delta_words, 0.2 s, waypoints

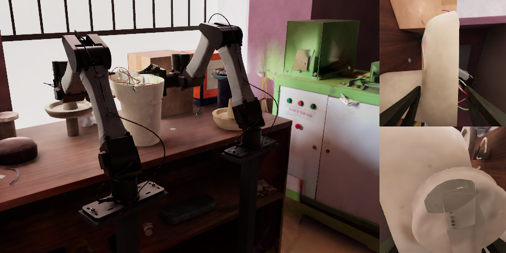R -179 297 1382, -83 1 -55, -1 100 3, 80. L -274 284 1317, 80 1 60, 3 -100 -2, 81. Camera 488, 0 32 95, 100 0 0

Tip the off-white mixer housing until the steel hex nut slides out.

R right 5 tipnear 1 ccw 1 tipright 1 open 1 L right 9 down 9 away 1 tipnear 1 cw 1 tipright 1 open 1
